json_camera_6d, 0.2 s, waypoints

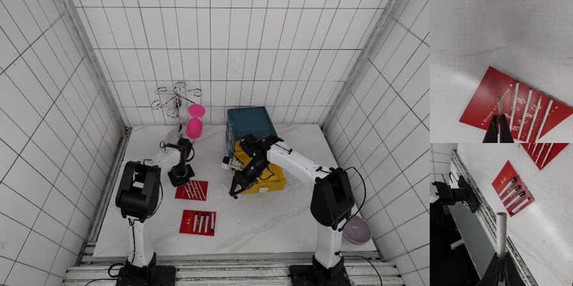R 69 186 807, -59 76 28, 51 8 86, 9. L -140 184 979, 2 62 78, 90 -35 25, 2. Camera 906, 1 -64 -77
{"right": {"position": [0.069, 0.186, 0.807], "rotation": [-0.632, -0.645, 0.430, 0.505, 0.078, 0.859], "gripper": 0.009}, "left": {"position": [-0.140, 0.184, 0.979], "rotation": [-0.432, -0.701, 0.567, 0.901, -0.353, 0.251], "gripper": 0.002}}

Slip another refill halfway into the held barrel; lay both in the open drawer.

{"right": {"position": [0.068, 0.186, 0.807], "rotation": [-0.631, -0.646, 0.429, 0.506, 0.077, 0.859], "gripper": 0.000}, "left": {"position": [-0.110, 0.145, 0.935], "rotation": [-0.576, -0.693, 0.435, 0.790, -0.607, 0.079], "gripper": 0.000}}
